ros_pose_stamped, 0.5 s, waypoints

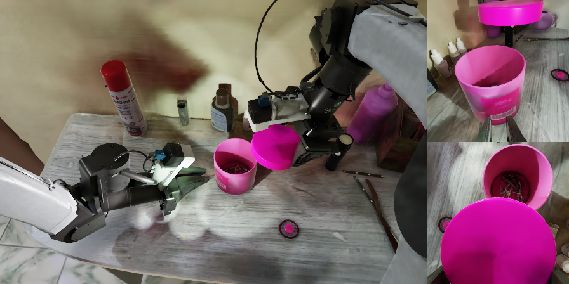R 327 -212 140, -12 34 -93, 95 30 -1, 88. L 285 -52 71, 40 -88 -26, -92 -40 -4, 16. Camera 3 -113 595, 57 7 -82, 7 -100 -4
right_pose: {position: {x: 0.3273, y: -0.2122, z: 0.1403}, orientation: {x: -0.584, y: -0.791, z: -0.103, w: 0.151}}
right_gripper: {position: 0.0876}
left_pose: {position: {x: 0.2846, y: -0.0521, z: 0.0715}, orientation: {x: 0.658, y: -0.446, z: 0.516, w: 0.318}}
left_gripper: {position: 0.0160}

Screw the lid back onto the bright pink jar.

right_pose: {position: {x: 0.3394, y: -0.1920, z: 0.1362}, orientation: {x: -0.538, y: -0.824, z: -0.090, w: 0.153}}
right_gripper: {position: 0.0475}
left_pose: {position: {x: 0.2887, y: -0.0496, z: 0.0460}, orientation: {x: 0.650, y: -0.423, z: 0.530, w: 0.342}}
left_gripper: {position: 0.0165}
